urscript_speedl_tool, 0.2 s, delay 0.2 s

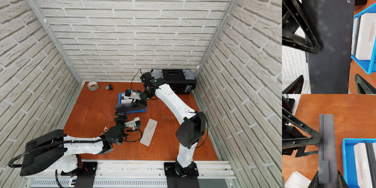R -46 563 364, -67 74 -8, -12 0 99, 26. L -100 589 335, 11 1 99, 3 100 -1, 87. Camera 800, 1 78 63, 100 -1 0

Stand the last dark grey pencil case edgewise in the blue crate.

speedl(in_tool([-0.049, 0.130, 0.034, -0.09, 0.03, -0.03]), a=5) # right
rq_move(255) # right
speedl(in_tool([0.033, 0.011, -0.044, -0.31, -0.18, -0.30]), a=5) # left
rq_move(19) # left
